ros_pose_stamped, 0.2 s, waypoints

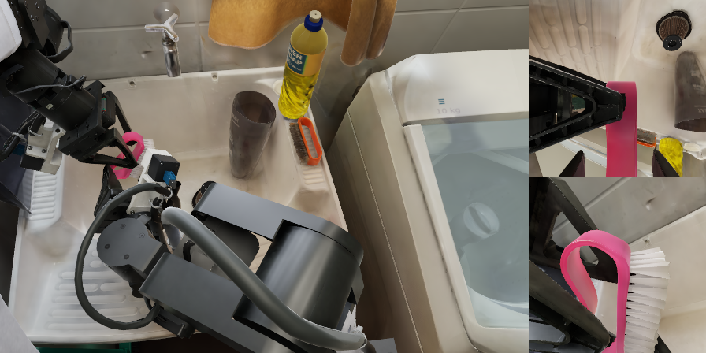R 325 112 344, 95 27 -15, 15 -82 -55, 47. L 343 99 383, -14 -51 -85, 96 15 -25, 45. Camera 36 -20 870, 45 -14 -88, -11 -99 10
right_pose: {position: {x: 0.3251, y: 0.1117, z: 0.3435}, orientation: {x: -0.748, y: 0.119, z: -0.592, w: 0.275}}
right_gripper: {position: 0.0471}
left_pose: {position: {x: 0.3432, y: 0.0995, z: 0.3829}, orientation: {x: 0.601, y: 0.750, z: -0.254, w: 0.110}}
left_gripper: {position: 0.0453}

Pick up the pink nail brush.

right_pose: {position: {x: 0.3251, y: 0.1121, z: 0.3434}, orientation: {x: -0.753, y: 0.121, z: -0.588, w: 0.272}}
right_gripper: {position: 0.0031}
left_pose: {position: {x: 0.3416, y: 0.0991, z: 0.3808}, orientation: {x: 0.605, y: 0.746, z: -0.255, w: 0.110}}
left_gripper: {position: 0.0437}
